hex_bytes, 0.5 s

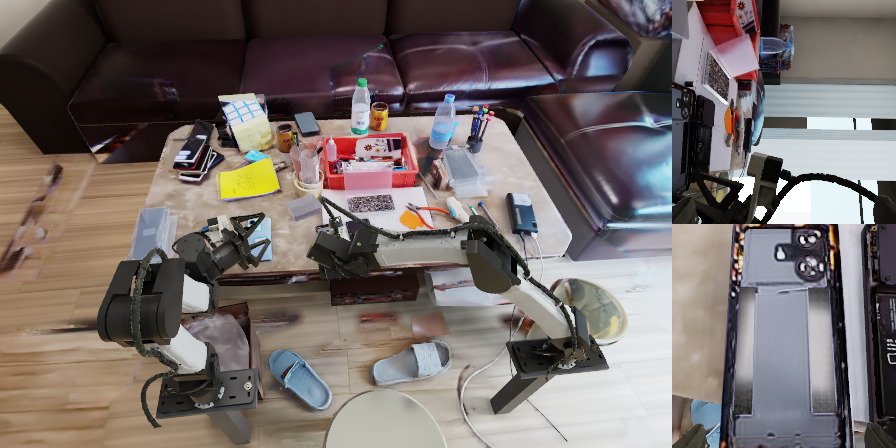R 10 857 597, -15 78 60, 97 -1 25, 83. L -174 723 592, 69 1 72, -1 -100 2, 92. Camera 901, 0 76 65, 100 0 0

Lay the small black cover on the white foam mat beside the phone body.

98B8D57129647E26011AC800800800800800800000
